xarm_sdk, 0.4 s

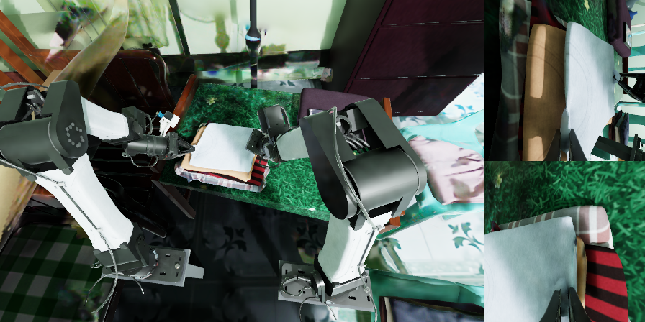R 382 -28 71, 48 37 -79, -13 -87 -48, 9. L 351 185 74, 31 -74 -60, -11 -65 75, 9. Camera -17 -60 686, 48 10 -87, 11 -99 -5
right.set_servo_cartesian([381.7, -28.1, 71.1, -148.6, -21.8, -21.3])
right.set_gripper_position(85)
left.set_servo_cartesian([351.0, 185.2, 73.6, 128.8, -16.5, 10.0])
left.set_gripper_position(80)

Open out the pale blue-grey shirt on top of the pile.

right.set_servo_cartesian([379.8, -27.5, 73.4, -148.4, -20.8, -21.6])
right.set_gripper_position(0)
left.set_servo_cartesian([349.5, 185.6, 72.7, 128.6, -15.3, 10.5])
left.set_gripper_position(0)
